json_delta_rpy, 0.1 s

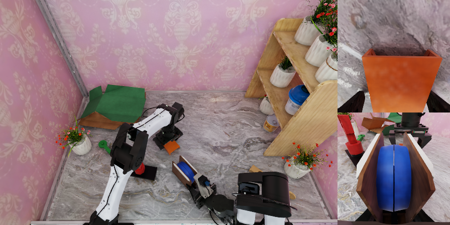R 178 -29 45, 75 60 -28, 62 -78 0, 44. L 385 74 14, -1 0 -100, 62 -78 -1, 87. Camera -117 69 891, 62 0 -78, 0 -100 0

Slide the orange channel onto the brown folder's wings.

{"right": {"grip": 0.42}, "left": {"position": {"x": -0.1, "y": -0.5, "z": -0.2}}}
